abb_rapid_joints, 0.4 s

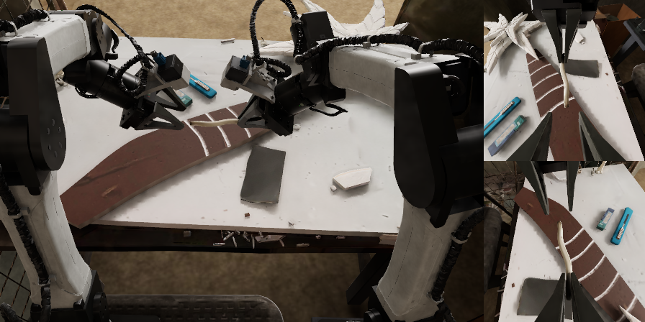R joints 16 107 73 -35 -42 -60, 357 -1 97, 7 71 -70, 99 -10 -1, 8. L joints 4 112 82 -64 52 98, 354 116 108, 1 -79 -62, -100 1 -4, 37. Camera -117 4 692, 54 0 -84, 2 -100 2
T_ROB_R: MoveAbsJ [15.9,107.5,72.8,-35.0,-41.9,-59.9], vmax, fine, tool0;
T_ROB_R: g_MoveTo 8.2;
T_ROB_L: MoveAbsJ [4.1,111.8,81.5,-64.2,51.6,98.5], vmax, fine, tool0;
T_ROB_L: g_MoveTo 36.9;

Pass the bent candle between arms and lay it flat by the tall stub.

T_ROB_R: g_MoveTo 0.0;
T_ROB_L: MoveAbsJ [0.8,112.7,79.7,-59.6,51.9,93.0], vmax, fine, tool0;
T_ROB_L: g_MoveTo 36.3;
